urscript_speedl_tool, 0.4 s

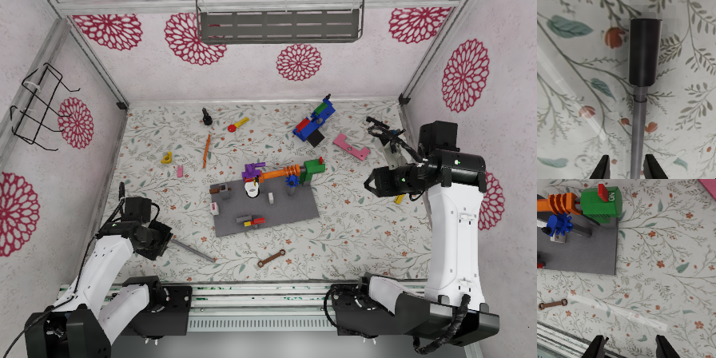R 257 636 297, -30 89 34, 94 23 25, 32. L -335 867 203, 8 98 16, 40 -17 90, 25. Camera 905, -1 90 44, 100 2 0

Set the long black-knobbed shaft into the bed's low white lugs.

speedl(in_tool([0.000, 0.000, 0.000, 0.00, 0.00, 0.00]), a=5) # right
rq_move(164) # right
speedl(in_tool([0.001, -0.002, 0.028, 0.00, 0.01, 0.00]), a=5) # left
rq_move(183) # left
